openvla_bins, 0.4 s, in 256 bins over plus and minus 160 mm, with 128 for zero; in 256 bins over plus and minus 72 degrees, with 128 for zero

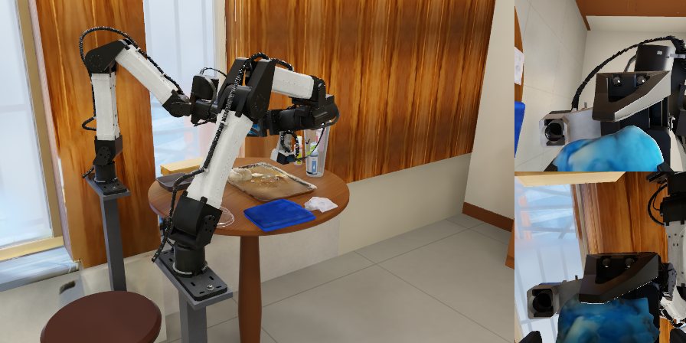R 6 -130 1310, -75 4 67, -66 15 -74, 79. L 1 -131 1320, 92 28 -28, 17 -92 -36, 54. Camera 518, 0 -95 -32

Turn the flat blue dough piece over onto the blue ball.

135 147 115 143 129 85 217 119 146 121 150 131 136 128
